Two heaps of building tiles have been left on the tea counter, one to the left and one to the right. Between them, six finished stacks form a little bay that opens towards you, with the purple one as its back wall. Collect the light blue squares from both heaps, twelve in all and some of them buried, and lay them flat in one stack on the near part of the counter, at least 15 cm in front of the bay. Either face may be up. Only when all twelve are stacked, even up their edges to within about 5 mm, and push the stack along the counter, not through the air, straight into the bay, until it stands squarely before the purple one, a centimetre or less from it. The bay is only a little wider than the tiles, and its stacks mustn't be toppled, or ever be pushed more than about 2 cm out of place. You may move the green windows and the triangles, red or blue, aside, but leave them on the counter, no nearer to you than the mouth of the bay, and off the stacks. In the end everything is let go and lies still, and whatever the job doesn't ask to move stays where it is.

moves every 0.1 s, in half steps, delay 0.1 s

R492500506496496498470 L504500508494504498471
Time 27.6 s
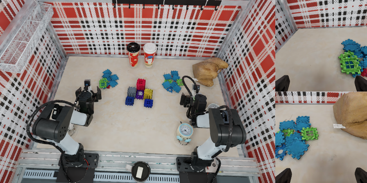C557 R578720387508540591600496493092 L424712392480525595598514517092

R483498513492494494470 L509500516488506497471
R457496534479484487484 L518500541472516493484
R434488555471476479500 L527492565459524488500
R415488570459466470500 L538496582441534481500
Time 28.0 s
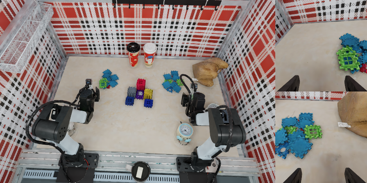C557 R574720390505545589600494498063 L425713396484533593598515512064

R405506570444460462500 L548516580421542478500
R410536556436460459500 L555546568405548478500
R420562538432464459500 L556578551393550479500
R435570519442474467500 L555592530393550479500
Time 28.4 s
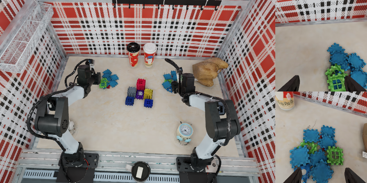C557 R556714408494561579595480523063 L432707419506562578599505488064

R443562517455484474500 L553588516399548481500
R458546510471490481500 L549574512419538484500
R470528509481496487500 L547562514437528487500
R488516503490498490500 L538548502456518490500
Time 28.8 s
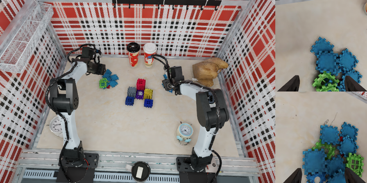C557 R547722412494574567591476534063 L438716430522583551596491472064

R496506502494500494500 L532534499468512493500
L519520487480508495500
L513508487488506497500
R498498504 L511504485492506496500
